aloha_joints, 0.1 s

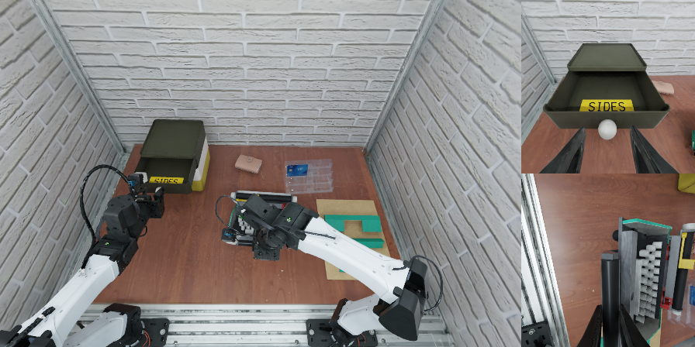R joints 55 80 78 -69 5 -34, 187 -63 200, 25 22 -94, 97 -7 24, 17. L joints -8 57 33 7 -6 -2, 353 273 221, 96 -3 -29, -3 -100 1, 52. Camera -124 -56 905, 63 -1 -78, 0 -100 1
[-0.144, 0.993, 0.571, 0.130, -0.105, -0.032, 0.56, 0.964, 1.395, 1.369, -1.197, 0.091, -0.585, 0.19]

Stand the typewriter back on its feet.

[-0.144, 0.993, 0.571, 0.130, -0.105, -0.032, 0.55, 1.038, 1.346, 1.229, -1.120, 0.098, -0.498, 0.00]
